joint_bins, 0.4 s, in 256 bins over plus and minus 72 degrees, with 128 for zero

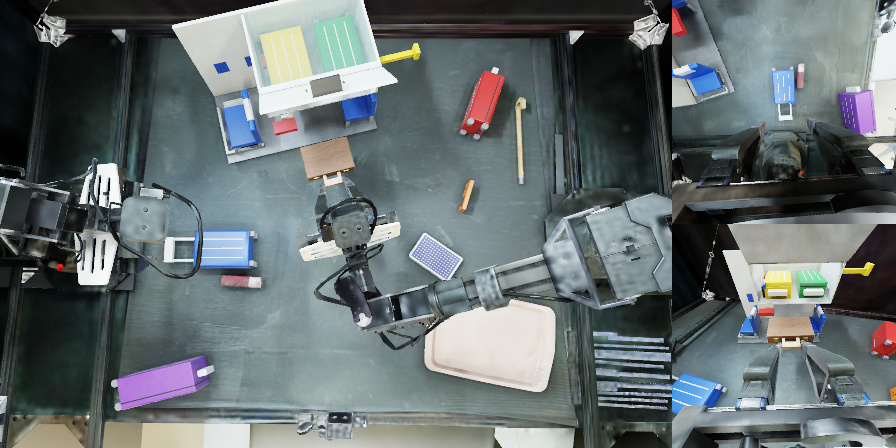R joints 16 28 4 -76 83 122, 70 14 151, 93 25 -27, 26 -96 1, 28. L joints -10 -42 40 4 75 -12, -17 279 205, 1 -30 -95, -100 -1 0, 62. Camera -112 0 867, 17 1 -99, 1 -100 -1

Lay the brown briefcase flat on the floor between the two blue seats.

118 150 107 128 117 128 67 128 128 128 128 128 128 253
